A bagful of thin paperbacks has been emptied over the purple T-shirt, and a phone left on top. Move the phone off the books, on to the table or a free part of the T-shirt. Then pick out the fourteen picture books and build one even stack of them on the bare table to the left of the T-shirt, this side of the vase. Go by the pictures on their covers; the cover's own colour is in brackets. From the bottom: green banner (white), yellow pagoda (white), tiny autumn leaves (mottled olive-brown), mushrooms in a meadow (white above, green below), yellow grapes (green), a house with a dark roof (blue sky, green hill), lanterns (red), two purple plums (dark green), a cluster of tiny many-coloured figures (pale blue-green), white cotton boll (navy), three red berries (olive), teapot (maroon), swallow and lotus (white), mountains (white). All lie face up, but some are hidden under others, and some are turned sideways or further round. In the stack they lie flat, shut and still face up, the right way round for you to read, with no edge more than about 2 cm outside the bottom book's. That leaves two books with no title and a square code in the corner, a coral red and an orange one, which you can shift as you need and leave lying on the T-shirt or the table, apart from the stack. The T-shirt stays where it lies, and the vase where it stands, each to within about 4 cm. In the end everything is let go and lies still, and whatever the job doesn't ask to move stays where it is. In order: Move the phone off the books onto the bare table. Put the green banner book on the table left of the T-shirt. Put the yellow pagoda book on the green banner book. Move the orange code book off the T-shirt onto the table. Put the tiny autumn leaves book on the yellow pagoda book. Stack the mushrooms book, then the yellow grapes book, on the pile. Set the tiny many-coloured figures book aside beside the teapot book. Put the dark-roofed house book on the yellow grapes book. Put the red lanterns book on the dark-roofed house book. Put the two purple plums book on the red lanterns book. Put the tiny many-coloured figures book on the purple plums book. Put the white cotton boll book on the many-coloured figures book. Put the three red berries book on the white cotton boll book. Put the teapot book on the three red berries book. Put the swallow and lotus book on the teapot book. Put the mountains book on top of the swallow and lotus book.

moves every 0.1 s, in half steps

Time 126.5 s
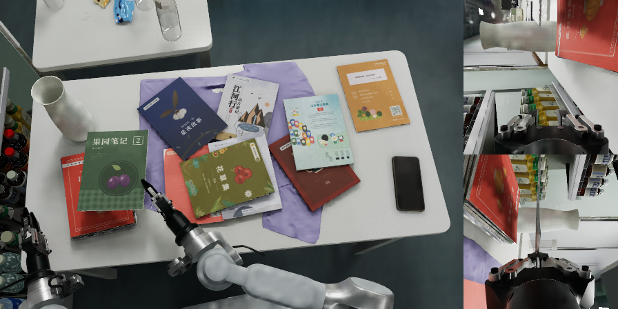C570 R443755324435510575494400508004e579751243 L372759305460520590507598481030e423740149

R426516472500476498497 L489492494
R432510482500478500497e468504508 L496492501
R455504492502484500497e475504502 L501492504
R476504500502492500497 L503492505
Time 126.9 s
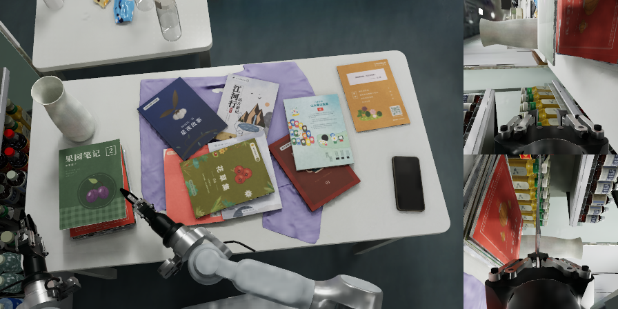C570 R429757318423510563493400507004e573752244 L370759304460520590507598481030e422739148

R491504504 L503492505
R497498504 L503492505
L501492504
L502494502
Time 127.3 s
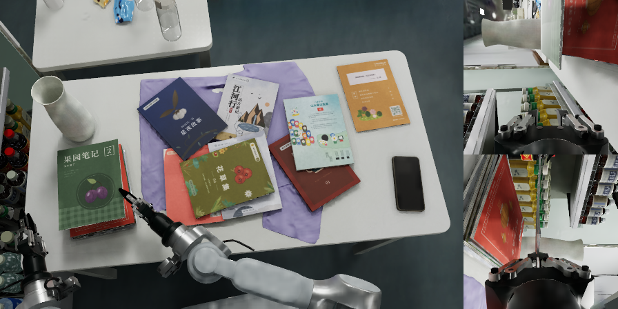C570 R428757319423510563492400506004e572752244 L370758304460520590507598482030e422739149

hold
hold
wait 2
R502504502
R500510502500498498497
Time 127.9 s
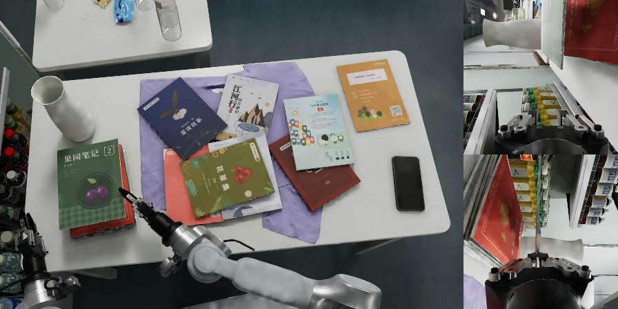C570 R428757319423509563493400506004e572752244 L371758305461519590507598482030e422739149

R502524500500496498497
R504532503500494498497
R504542501501494496497
R504542503503494494497
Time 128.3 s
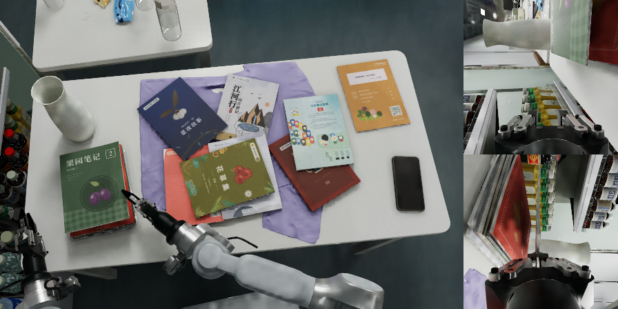C570 R429764319420510559491401505004e574751246 L371758305461519590507598482030e422739149

R500530502491496484523
R499518504478500474523e500480545
R492492501476500475517e490476555
R490492498476498473500
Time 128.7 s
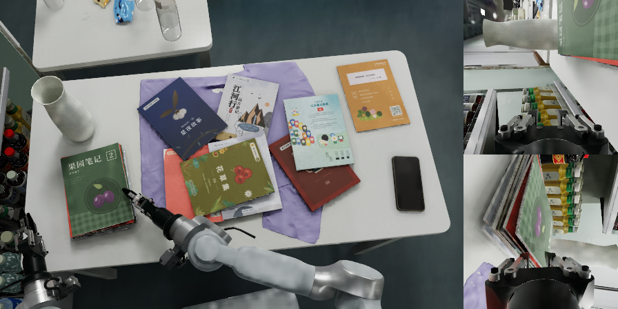C570 R429769320424534556472406520025e574748252 L371758305461519590507598482030e422739149

R521486496488500486500
R550472493
R586482497497510495500
R595470501491520492500
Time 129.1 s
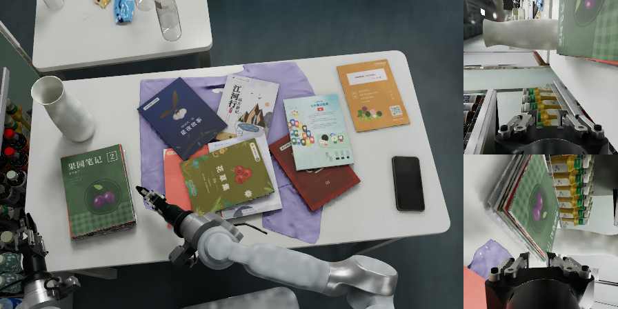C570 R441765321430541558468409526025e581746254 L371758305461519590507598482030e422739149

R605472505491526492500
R616490511491530492500e541516442
R624504512489530492500e538522426
R624506510487530494500
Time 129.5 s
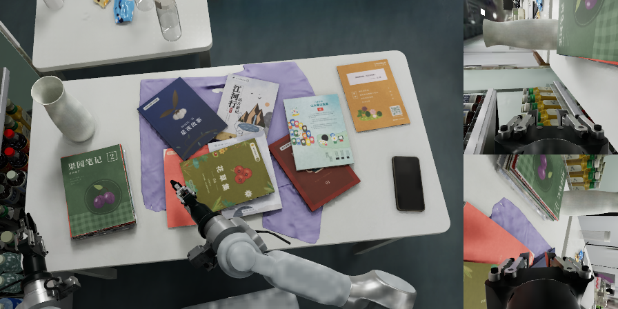C570 R462763323444548567469412537025e589747246 L371758305461519590507598482030e422739149

R627502517491528494500
R623500516491524494500e540506438
R623504514491522496500e536508423
R623504514492522499500
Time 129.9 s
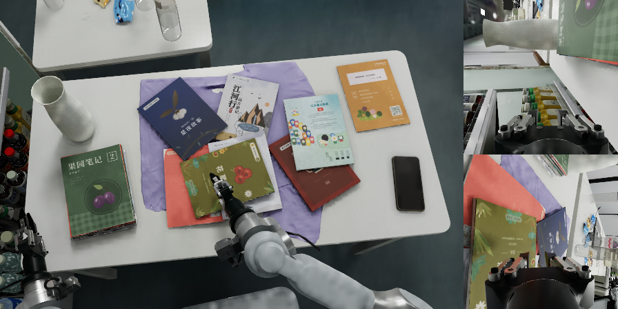C570 R491763328460555573474417549025e599747234 L371758305461519590507598482030e422739149

R627506517494516497500
R627504517496512497500e550488428
R629504517498510498500e544488413
R627506515498508502500
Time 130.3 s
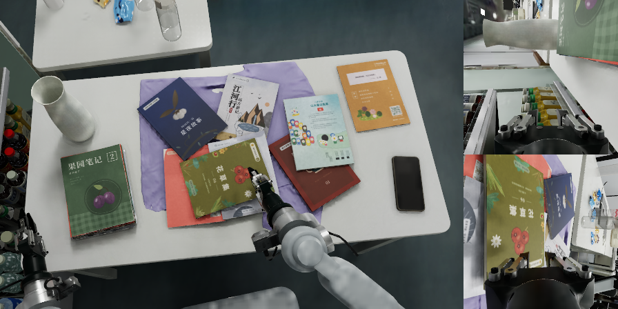C570 R517764332466557575477418552025e611742221 L371758305461519590507598482030e422739149

R631504518
R631506518502500498500e567446435
R631510518504496499500e563440432
R635518518504494501500
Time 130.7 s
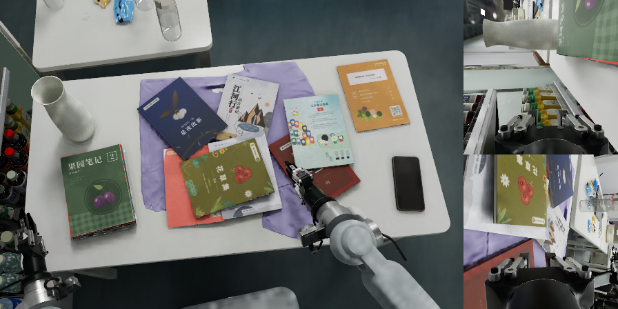C570 R541763337463553576477416548025e624731209 L371758305461519590507598482030e422739149

R637518519504492501500
R639522517506490501500
R639522519508486501500
R641524518506486503500
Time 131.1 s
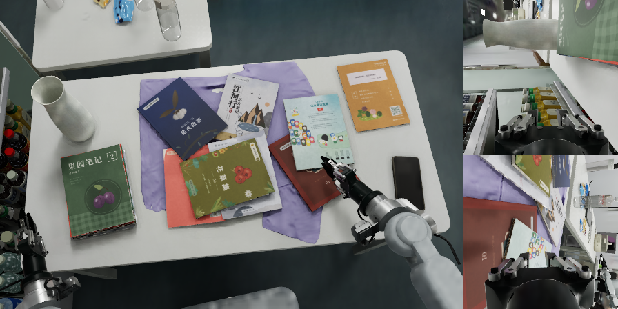C570 R566764340452547574475412539025e634718201 L371758305461519590507598482030e422739149

R637528519506486503500
R631534518506486503500
R607544515504488503500
R585546513504492501500e516478537
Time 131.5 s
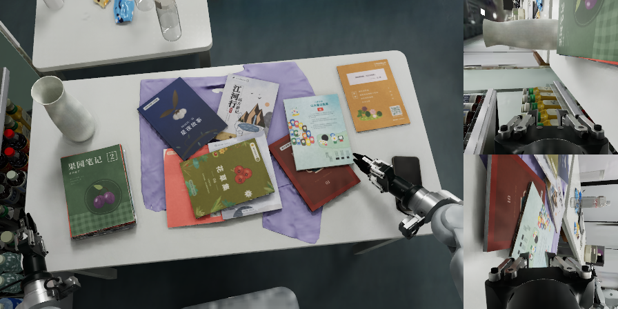C570 R587769344442540571475408531025e637713204 L371758305461519590507598482030e422739149

R552538507e518472534
R535534500498496500500
R513518498
R510514500e505492507
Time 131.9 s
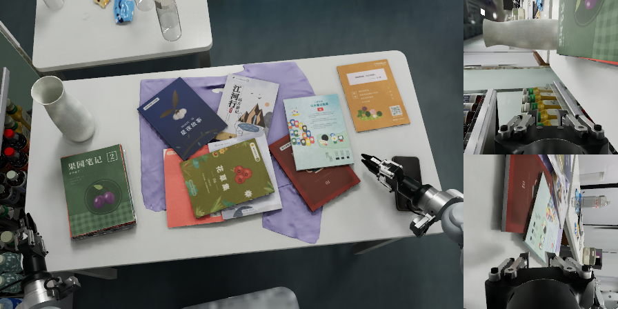C570 R593773345440539569475408530025e639711208 L371758305461519590507598482030e422739149

R502506498e506490503
R502506498
R503508496
R503508496
R503508496
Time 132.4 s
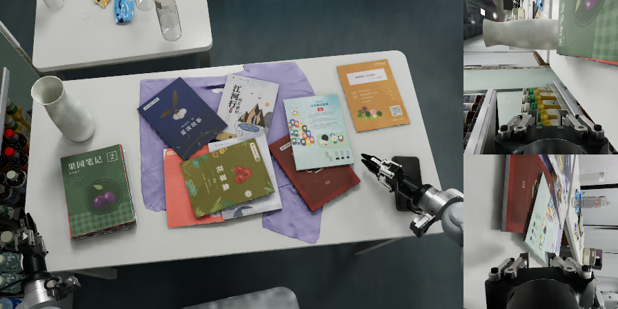C570 R593773345440539569474408530025e639710209 L371758305461519590507598482030e422739149

R502506498
hold
hold
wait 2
R495512505504502503500
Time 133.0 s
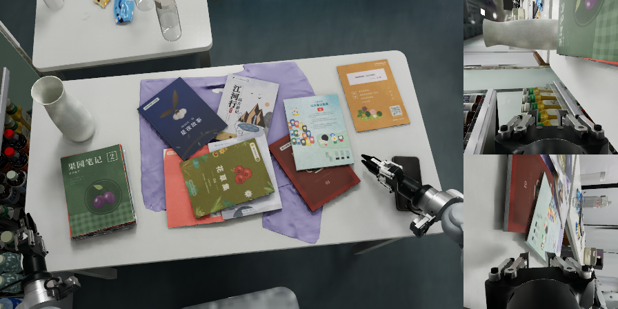C570 R593774345440539570474408530025e639710209 L371758305461519590507598482030e422739149

R492522513507502505500
R487528514509500508500e490522521
R491526519509500508500e493516527
R488518520
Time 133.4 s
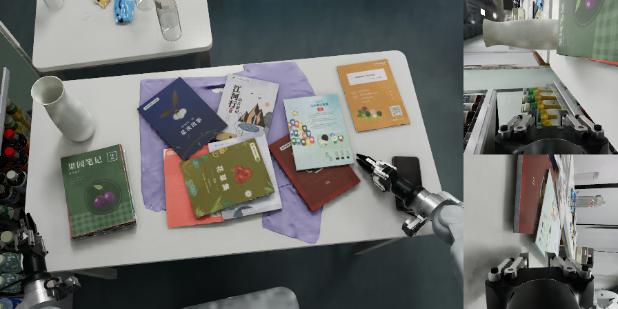C570 R591779348439533572478406525025e637714213 L371758305461519590507598482030e422739149

R484506523
R479496525
R479496525e502496525
R487498514e508486522
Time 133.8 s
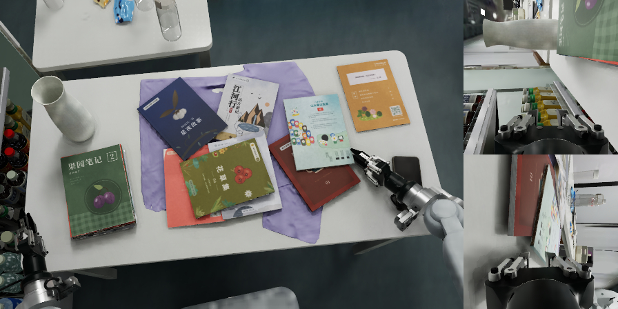C570 R587780352439533572479405525025e636716217 L371758305461519590507598482030e422739149

R490496512
R487498516
R485496518
R492496511e504492513
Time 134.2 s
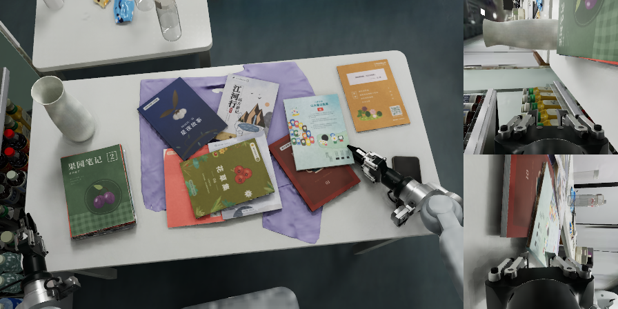C570 R586780354439533572479405525025e635716219 L371758305461519590507598482030e422739149

R492498509e506488513
R492498511
R488496512
R489496514
